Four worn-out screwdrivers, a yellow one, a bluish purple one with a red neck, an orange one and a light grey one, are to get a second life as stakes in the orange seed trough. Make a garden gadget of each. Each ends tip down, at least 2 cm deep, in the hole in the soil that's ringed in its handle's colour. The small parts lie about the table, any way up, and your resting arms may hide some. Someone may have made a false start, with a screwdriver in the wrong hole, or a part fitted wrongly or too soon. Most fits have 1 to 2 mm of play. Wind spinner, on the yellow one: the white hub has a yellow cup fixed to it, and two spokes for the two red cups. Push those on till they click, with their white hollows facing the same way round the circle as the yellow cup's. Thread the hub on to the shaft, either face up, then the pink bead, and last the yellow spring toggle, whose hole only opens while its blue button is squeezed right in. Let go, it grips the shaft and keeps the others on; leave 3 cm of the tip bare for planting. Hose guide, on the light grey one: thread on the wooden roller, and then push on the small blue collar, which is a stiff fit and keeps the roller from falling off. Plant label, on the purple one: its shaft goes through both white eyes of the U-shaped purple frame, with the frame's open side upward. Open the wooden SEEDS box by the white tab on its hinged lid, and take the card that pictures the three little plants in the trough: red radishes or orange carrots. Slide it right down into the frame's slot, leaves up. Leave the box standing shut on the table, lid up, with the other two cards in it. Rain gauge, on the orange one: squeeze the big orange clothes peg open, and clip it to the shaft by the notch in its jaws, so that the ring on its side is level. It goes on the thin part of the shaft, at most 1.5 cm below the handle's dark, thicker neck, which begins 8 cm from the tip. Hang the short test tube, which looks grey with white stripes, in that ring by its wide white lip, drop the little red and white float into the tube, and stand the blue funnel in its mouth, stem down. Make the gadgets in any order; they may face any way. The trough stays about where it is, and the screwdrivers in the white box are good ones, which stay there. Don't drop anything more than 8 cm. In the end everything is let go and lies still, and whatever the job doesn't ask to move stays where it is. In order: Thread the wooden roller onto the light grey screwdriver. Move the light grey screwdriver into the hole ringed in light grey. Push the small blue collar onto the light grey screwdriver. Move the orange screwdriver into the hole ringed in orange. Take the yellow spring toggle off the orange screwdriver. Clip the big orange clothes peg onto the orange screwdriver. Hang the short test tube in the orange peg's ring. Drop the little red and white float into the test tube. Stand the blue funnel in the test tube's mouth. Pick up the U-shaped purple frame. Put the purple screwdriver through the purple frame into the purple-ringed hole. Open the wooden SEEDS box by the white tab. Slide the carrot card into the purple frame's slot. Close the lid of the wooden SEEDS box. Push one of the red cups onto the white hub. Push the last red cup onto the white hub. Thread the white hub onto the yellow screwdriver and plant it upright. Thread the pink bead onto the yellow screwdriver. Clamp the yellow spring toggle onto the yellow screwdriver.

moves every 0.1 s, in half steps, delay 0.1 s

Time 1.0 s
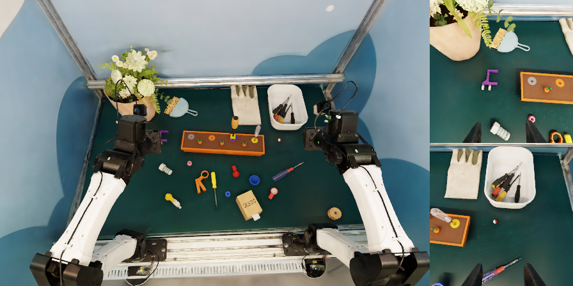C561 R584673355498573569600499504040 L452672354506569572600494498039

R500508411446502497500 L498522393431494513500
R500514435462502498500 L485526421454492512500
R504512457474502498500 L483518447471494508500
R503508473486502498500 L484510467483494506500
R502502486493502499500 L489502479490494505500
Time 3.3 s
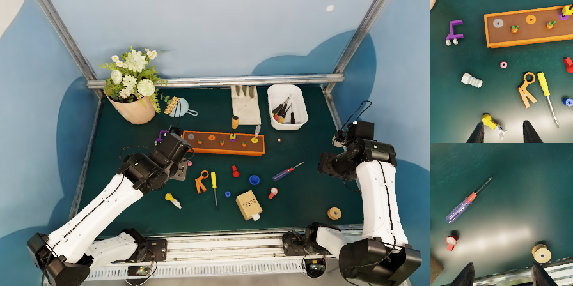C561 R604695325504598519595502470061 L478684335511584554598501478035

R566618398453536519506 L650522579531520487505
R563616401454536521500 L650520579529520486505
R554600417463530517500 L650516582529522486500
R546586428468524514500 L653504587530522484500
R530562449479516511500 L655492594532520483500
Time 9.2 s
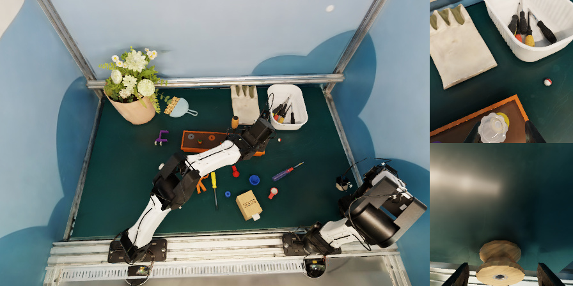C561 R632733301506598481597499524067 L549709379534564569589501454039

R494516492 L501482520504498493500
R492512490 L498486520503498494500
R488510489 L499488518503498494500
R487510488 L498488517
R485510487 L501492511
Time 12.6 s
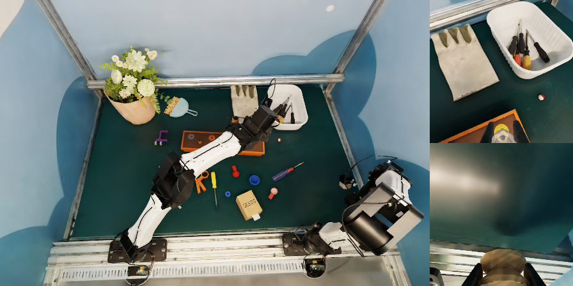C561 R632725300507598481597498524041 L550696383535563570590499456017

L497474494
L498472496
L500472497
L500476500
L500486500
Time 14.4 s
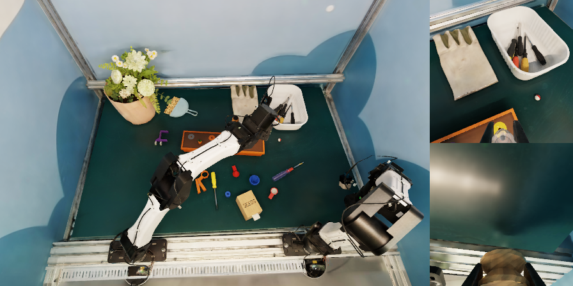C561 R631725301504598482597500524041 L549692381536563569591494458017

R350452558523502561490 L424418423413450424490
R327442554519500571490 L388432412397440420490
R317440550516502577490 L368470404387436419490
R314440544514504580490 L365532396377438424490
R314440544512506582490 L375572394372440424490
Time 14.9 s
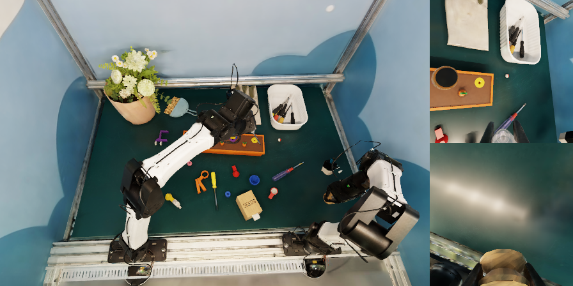C561 R606717312474596495591527531041 L531677368550571549581441504017

R317438547512508582490 L385594401378442427490
R321438551511508583490 L394590412389442423490
R324442551507510582490 L407588429410448429490
R328448549503512583490 L420590446427452434490
R334464549500510578490 L447584466448464447490
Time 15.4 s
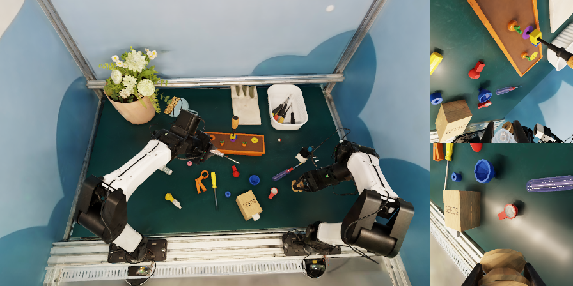C561 R574708321436577500571559539041 L501699351563574523538444574017

R341478550498508577490 L465582479462474455490
R357486554503504568490 L485556492477484466490
R373490557509504562490 L492538500486490474490
R394490558514502553490 L500520503492496482490
R408488554519500547490 L503516500492500488490
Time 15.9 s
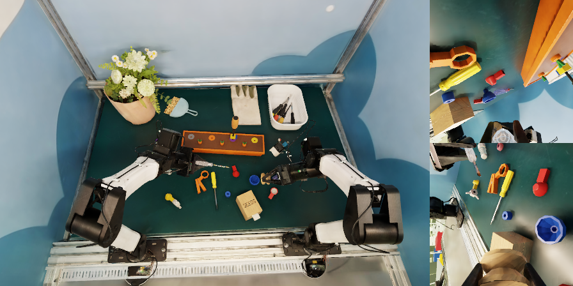C561 R547708328414551499546579541041 L493712347573564522514454588017

R427486547518500540490 L504516496491502492490
R441486538514500535490 L501518493488502495490
R451486534511500529490 L498522490487502496490
R455490529510500525490 L498524487486502498490
R449492524511498521490 L498522490487502496490
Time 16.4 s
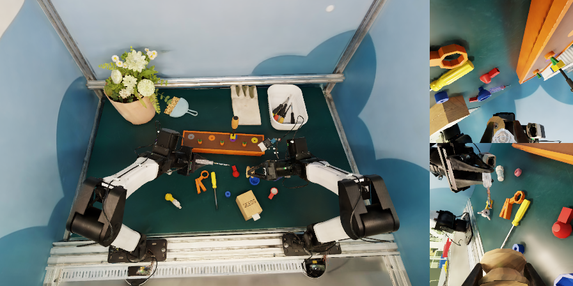C561 R534709335406535504533583546041 L493713348575562523512453588017

R446494521514496518490 L498514490491502498490
R441492517513496515490 L498508493
R444492514515496513490 L500502497
R454494512513496509490
R462496509515496508490
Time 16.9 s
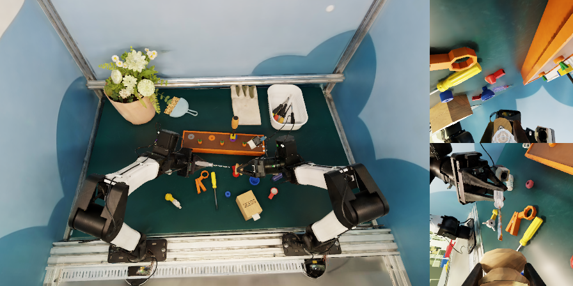C561 R524708337404529502526583550041 L493714347576561520512456589017

R476496508512500505490
R486494509509500505490
R492494509509500505490
R495498506507500504490
R496500504506500503490
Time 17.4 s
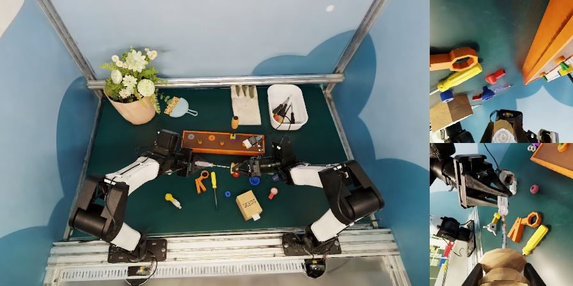C561 R521708338404527502524581553041 L493715347576562520512457589017

R496500504506500503490
hold
hold
hold
hold
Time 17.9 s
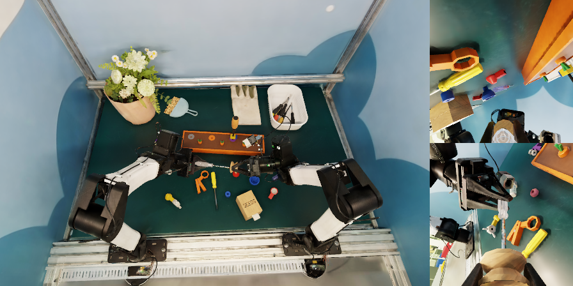C561 R520708339403526503523580555041 L493715346576562519512457590017

R501502496
R501504496
R501504496
R503502497
hold
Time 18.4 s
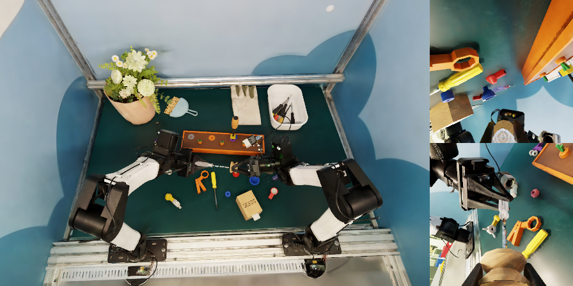C561 R520708338403526503523580555041 L493715346576562519512457590017

hold
R504504498
R506508497497502500490
R501508499
R496504499500500500490
R496500504
R496498504
R496496504
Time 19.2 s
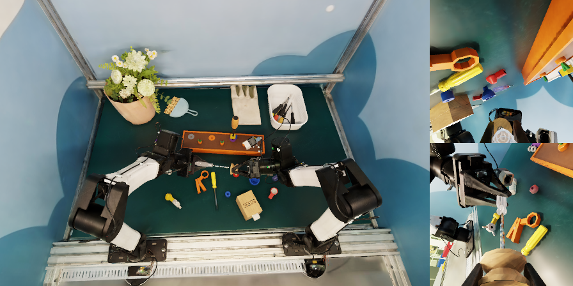C561 R520709337404526503524581554041 L493715346576562520512457590017

R497496506
R497496506
R497496506
R497496506
R499496504
R499496504
R497496503
R499496504
R497496503
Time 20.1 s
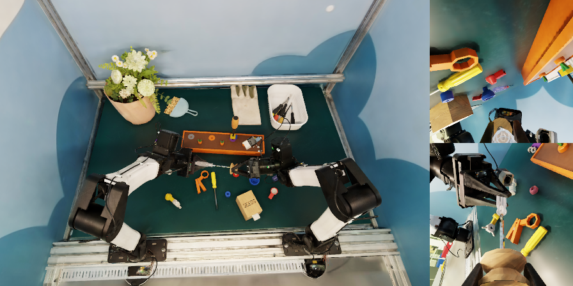C561 R520709338404526503524581554041 L493715347576562520512457589017

hold
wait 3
R496502502
R492502506497502500490
R486502506
R483500509
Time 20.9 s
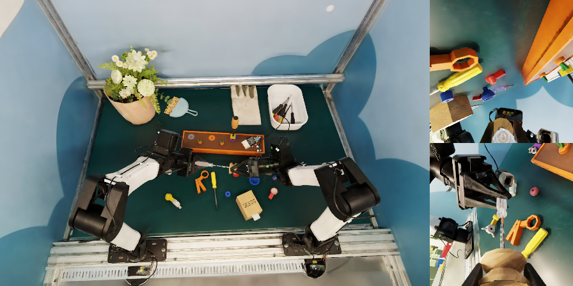C561 R519709338404526503523581554041 L493715347576562520512457589017

R480500507500500500490
R480500504501498501490
R487498502
R493498502
hold
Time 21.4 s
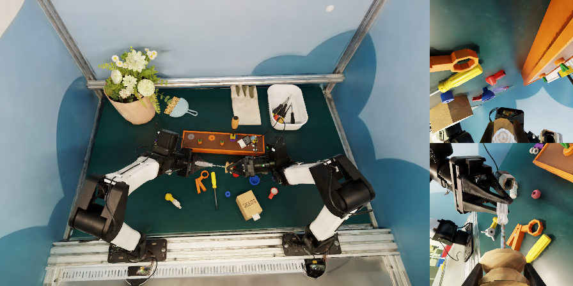C561 R516710339403526502523581554041 L493715347576562520512457590017

hold
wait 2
R490502505500502500490
R479506508499504499490
R469508510
R465506512
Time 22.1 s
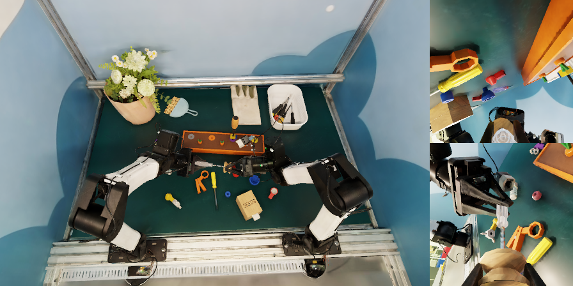C561 R514710339403526503523581554041 L493715347576562520512457590017

R468504509500502500490
R472502507501500501490
R483502506
R492500503
hold
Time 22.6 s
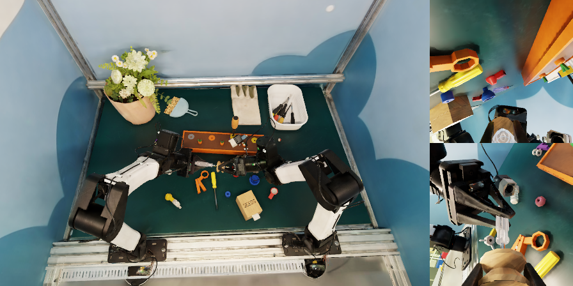C561 R508711341403526502523581554041 L493715347576562520512457590017

hold
hold
hold
R501500501500500500516
R501500501500500500516
R501500501500500500514
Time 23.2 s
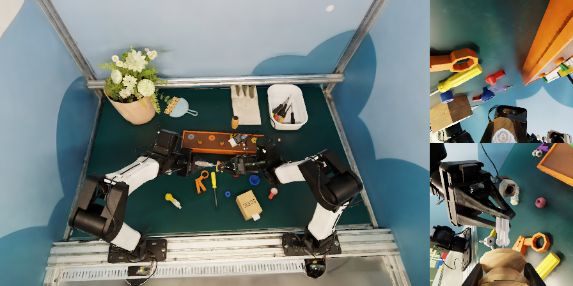C561 R507711341403526503523581555048 L493715347576562520512457589017

hold
hold
hold
R511496494503496500500
R521492489506492503500
R540488488503494503500
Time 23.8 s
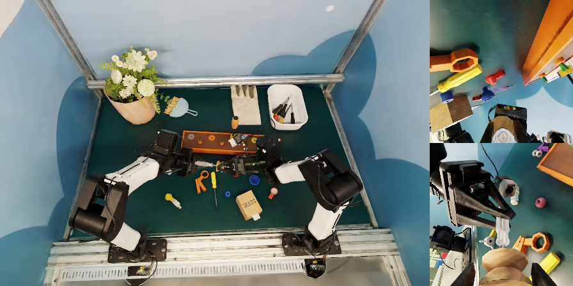C561 R508711341403525502522580555055 L493715347576562520512457589017

R559482491500496500500
R562484489497498500500
R553488483494498497500
R531500474493496499500
R517506472491494498500
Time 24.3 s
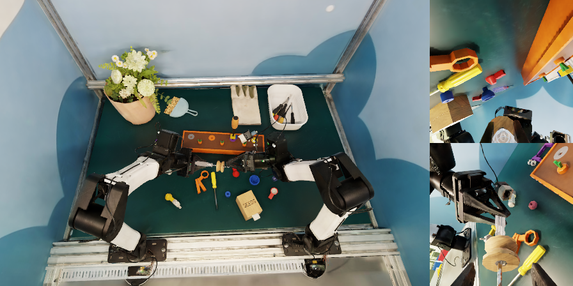C561 R516707344403525505523579556055 L493715347576562520512457589017

R509506473494494497500 L481486515499492501490
R507502477496494499500 L462474533499486501490
R506508481506498487500 L432450560499474501490
R505514483514500475500 L409430577499466501490
R506522484519500461500 L410430567499466501490
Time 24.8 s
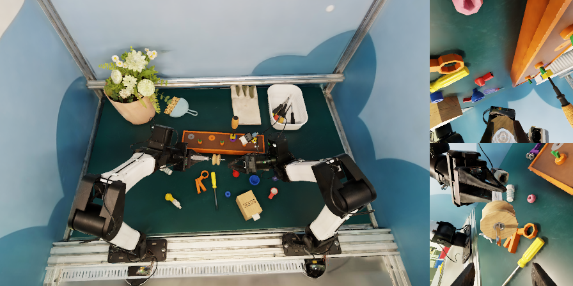C561 R518709342404528504525579556055 L487710354574562526504456590017

R507532490520502451500 L419434553496470502490
R509542487524496432500 L442456528494478503490
R516550482524492417500 L457468518493484502490
R518552462525474395493 L472486504494490503490
R524554446523460380493 L482494499494492503490
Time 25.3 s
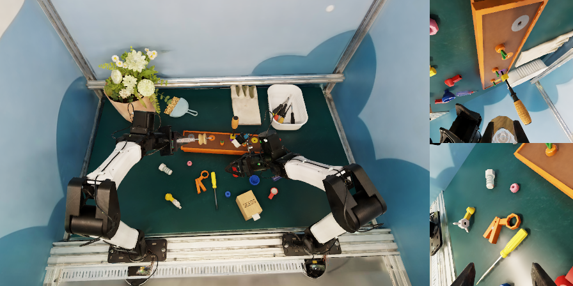C561 R516711340417556508545558568054 L475700365570561538490455589017

R529554435522442372494 L488498495496494502490
R542562427519432366500 L490496496497494503490
R554572422513426366500 L490496499
R561566421509422371500 L490496499
R562548432506428389500 L490494499
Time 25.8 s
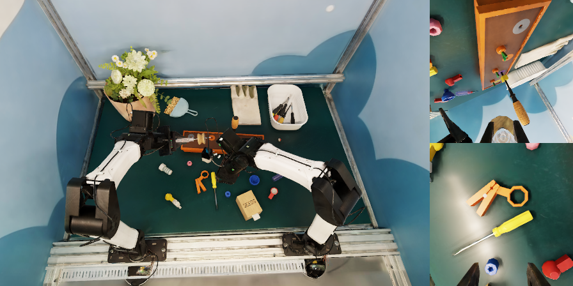C561 R508716331467595501535512593047 L474700365569561538489457590017

R560532443502436405500 L492492500
R560518457499454426500 L493494502
R555510466499466442500 L496496502
R551504476497480459500
R545502484497488470500
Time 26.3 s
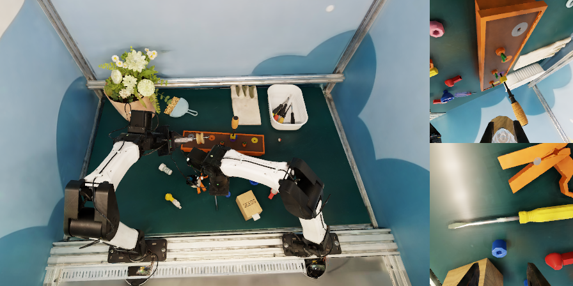C561 R509721322508600501504499600047 L473699364568562539488457590017

R538502491496494478500
R532502491495496482500
R528504490496496483500
R526504492495498485500
R524504492496498486500
